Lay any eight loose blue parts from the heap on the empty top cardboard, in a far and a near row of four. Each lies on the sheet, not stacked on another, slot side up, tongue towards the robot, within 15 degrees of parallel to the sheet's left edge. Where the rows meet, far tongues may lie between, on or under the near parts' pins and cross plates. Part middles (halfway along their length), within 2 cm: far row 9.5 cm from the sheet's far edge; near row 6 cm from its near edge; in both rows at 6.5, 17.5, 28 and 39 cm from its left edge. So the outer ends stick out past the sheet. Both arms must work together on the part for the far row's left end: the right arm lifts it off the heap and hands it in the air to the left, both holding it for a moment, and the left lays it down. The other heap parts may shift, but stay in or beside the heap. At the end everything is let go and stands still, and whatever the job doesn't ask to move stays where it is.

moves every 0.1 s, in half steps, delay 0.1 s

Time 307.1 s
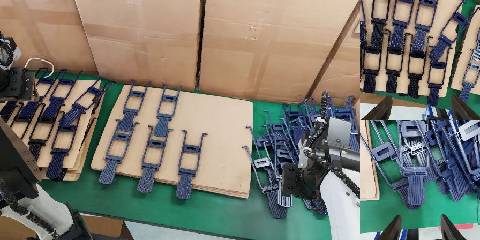C554 R568657315511596526597495477051 L402626361499594533600499505076

R483500490499494508500
R483498490499494508500
R485498492501496506500
R489500493
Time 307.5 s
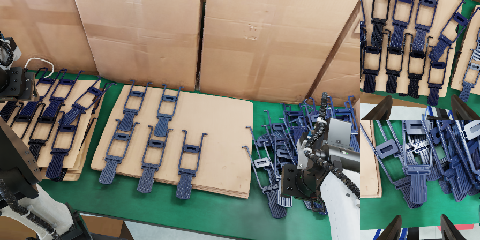C554 R566657315508596526598497479051 L402626361499594533600499505076

R494500497
R496502499
hold
hold
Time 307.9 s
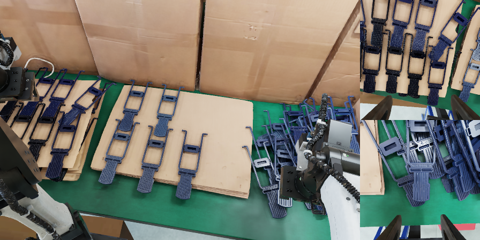C554 R565657314507596527598499480051 L402626361499594533600499505076

hold
R502508502502500500500
R503514504506500499500
R505532509516500500500
R509540521528500498500
R514548532532500498500
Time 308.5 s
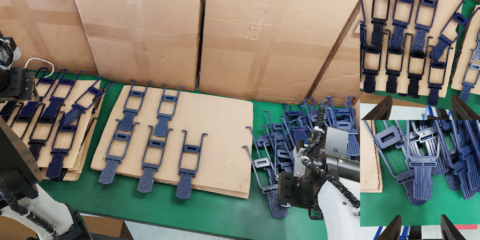C554 R564662311505596526598500480051 L402626361499594533600499505076

R514548543534498496500
R514534547529498494500
R514518547525498493500
R518496546523498493500
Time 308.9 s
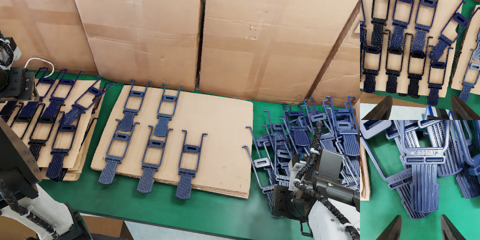C554 R564672311504595532598503479051 L402626361499594533600499505076

R515488540519500493500
R512488531513500494500
R511490523510500497500
R509492521510500497500
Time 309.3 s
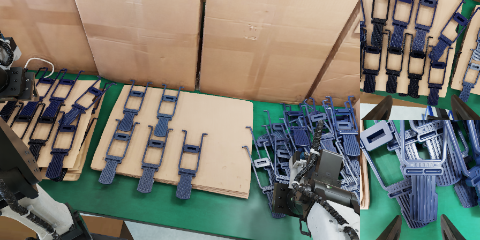C554 R565672314505593537598503480051 L402626361499594533600499505076

R509492519510500497500
R508492517508500497500
R506496511
R505498505
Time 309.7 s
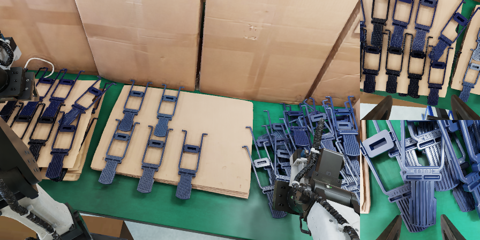C554 R566672316506592540598502480051 L402626361499594533600499505076

R503498504
hold
hold
hold
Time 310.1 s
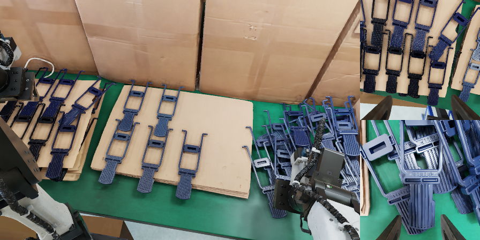C554 R566672316506591541598502480051 L402626361499594533600499505076

R501506504502500500500
R503516508504500497500
R501524506
R500528502500500500500
R500520500
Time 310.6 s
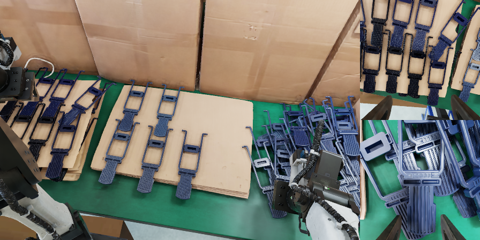C554 R566674317507591541598502480051 L402626361499594533600499505076

R500514500498500500500
R498508500
R498506500
R498504498
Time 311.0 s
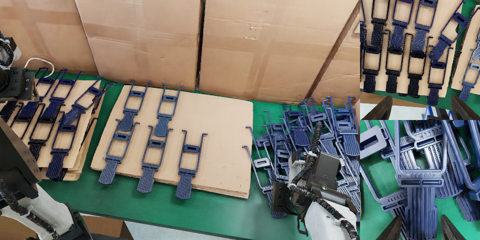C554 R566676317506591540598502480051 L402626361499594533600499505076

R498504498
R497504496
R497504496
R499504496
hold
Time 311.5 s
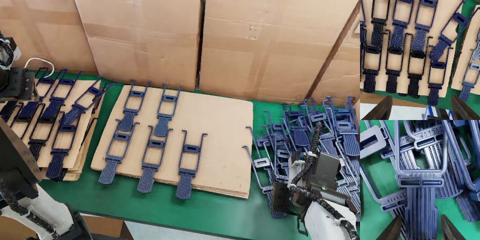C554 R566676317506591540598502480051 L402626361499594533600499505076

hold
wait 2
R500500500500500500477
R500500500500500500477
R500500500500500500487
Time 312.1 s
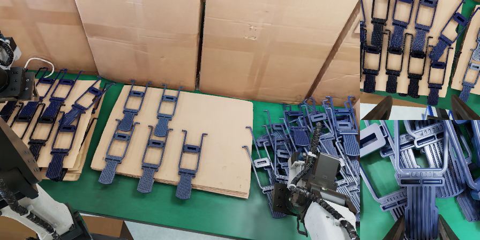C554 R566677316506591540598502480039 L402626361499594533600499505076

R500500500500500500491
R500500500500500500491
R500500500500500500491
R494496501500490500490
R488492504500480500490
R478488501500470500490
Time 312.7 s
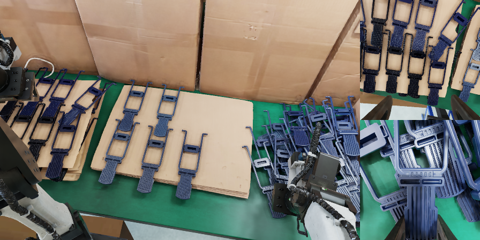C554 R566677317506591540598502481037 L402626361499594533600499505076

R469484498500464502490
R459482497500456502490
R453480494501452504490
R463480497501464504490
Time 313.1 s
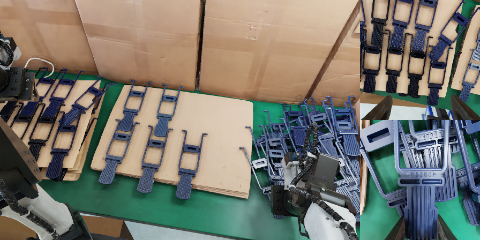C554 R564676316502591541600501494037 L402626361499594533600499505076

R476482499501478504490
R484476500501486504490
R488472502501490504490
R490454501500492502490
